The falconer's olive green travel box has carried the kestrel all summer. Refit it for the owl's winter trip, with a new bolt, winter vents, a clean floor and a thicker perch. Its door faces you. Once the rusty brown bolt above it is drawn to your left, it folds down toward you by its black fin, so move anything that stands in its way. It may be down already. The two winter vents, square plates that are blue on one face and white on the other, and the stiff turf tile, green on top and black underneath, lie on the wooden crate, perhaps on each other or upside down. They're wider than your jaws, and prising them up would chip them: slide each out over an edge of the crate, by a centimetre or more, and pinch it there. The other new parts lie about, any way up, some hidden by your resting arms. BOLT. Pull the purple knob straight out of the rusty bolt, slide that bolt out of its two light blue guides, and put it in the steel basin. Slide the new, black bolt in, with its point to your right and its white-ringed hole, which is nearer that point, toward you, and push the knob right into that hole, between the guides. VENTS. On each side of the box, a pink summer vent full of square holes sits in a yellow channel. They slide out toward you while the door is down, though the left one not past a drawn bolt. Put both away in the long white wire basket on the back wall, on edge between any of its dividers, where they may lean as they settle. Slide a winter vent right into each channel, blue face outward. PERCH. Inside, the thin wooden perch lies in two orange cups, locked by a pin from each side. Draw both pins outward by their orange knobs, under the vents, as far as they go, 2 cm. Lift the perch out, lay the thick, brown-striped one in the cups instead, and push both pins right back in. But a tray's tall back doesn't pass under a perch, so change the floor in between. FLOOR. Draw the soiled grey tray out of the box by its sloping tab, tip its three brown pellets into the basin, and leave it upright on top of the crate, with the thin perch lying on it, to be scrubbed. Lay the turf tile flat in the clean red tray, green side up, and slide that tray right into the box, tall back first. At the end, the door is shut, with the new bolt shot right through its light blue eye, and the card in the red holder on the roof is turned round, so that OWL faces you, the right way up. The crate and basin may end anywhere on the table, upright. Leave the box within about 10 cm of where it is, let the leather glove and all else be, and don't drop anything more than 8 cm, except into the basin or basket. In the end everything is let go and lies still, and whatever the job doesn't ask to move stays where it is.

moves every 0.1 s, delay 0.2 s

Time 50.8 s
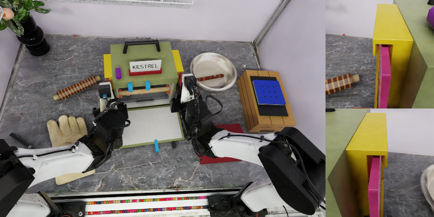C564 R528650347483518597598499518014 L467649336484519597599500516014

hold
hold
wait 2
R500500500501500500495 L499500499500499500495
R500500500501500500495 L499501499500499500495
R500500500501500500495 L499501499500499500495
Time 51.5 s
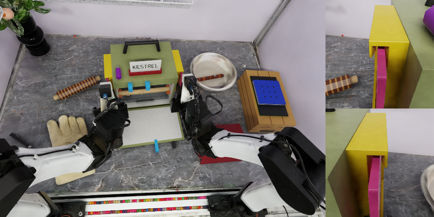C564 R528650347483518597598499518014 L467648336484518597599500516014

R500498500501500500495 L499501499500499500495
R500498500
hold
R500498500
R500498500
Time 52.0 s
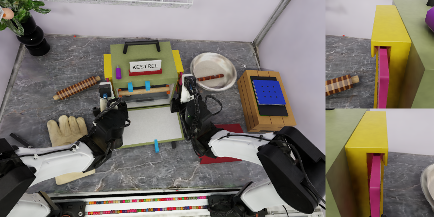C564 R528651347483518597598499518005 L467648336484518597599500517004

R500498500501500500508 L500500500500500500508
hold
hold
hold
hold
R499498500
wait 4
R500498497500501501500 L500501497
R501498495 L499502494499499500500
R502498493 L498502492
R503498491 L499502489
R503499488 L499502487
R503499489 L499502487
R502498488 L500501486
R502498489 L501501485499501500500
